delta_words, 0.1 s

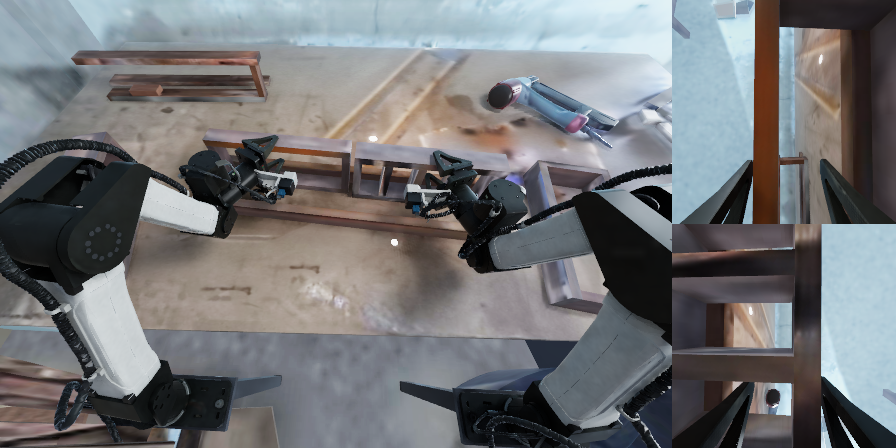R 226 441 410, -34 4 94, 0 -100 4, 66. L -150 440 464, 57 4 82, 0 100 -5, 67. Camera 570, -1 87 50, 100 1 0

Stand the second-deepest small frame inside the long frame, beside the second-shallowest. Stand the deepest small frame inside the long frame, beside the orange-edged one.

R right 5 up 21 near 8 tipaway 2 cw 1 open 2 L left 3 up 23 near 8 tipaway 3 cw 2 open 1
